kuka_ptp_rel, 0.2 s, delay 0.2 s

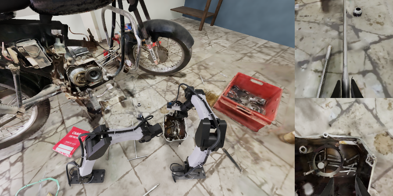R joints -4 100 88 -77 -23 -86, 325 -268 165, 6 39 -92, 99 -14 0, 30. L joints -65 120 87 -48 -49 -76, 292 -17 86, 73 22 -65, 27 -96 -2, 14. Camera -117 -55 872, 65 -2 -76, -3 -100 0

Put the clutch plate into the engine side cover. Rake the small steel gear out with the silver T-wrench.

R: GRIP(29.5)
L: PTP_REL {A1 -0.03, A2 0.03, A3 0.04, A4 -0.06, A5 0.05, A6 -0.02}
L: GRIP(0.0)
